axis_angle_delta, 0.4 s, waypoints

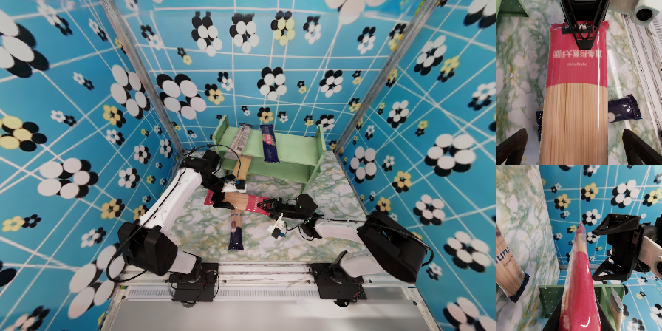R 221 21 185, 16 99 -4, 4 3 100, 25. L 250 132 220, -7 -60 -80, -99 15 -3, 93. Camera -45 66 794, 64 1 -77, 0 -100 -1

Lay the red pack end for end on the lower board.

right position: 1.5 -2.4 1.2; rotation: 0.07 -0.11 -0.99 17.2; gripper: 0.0
left position: -2.3 0.1 5.7; rotation: -0.70 0.06 0.71 18.6; gripper: 8.7
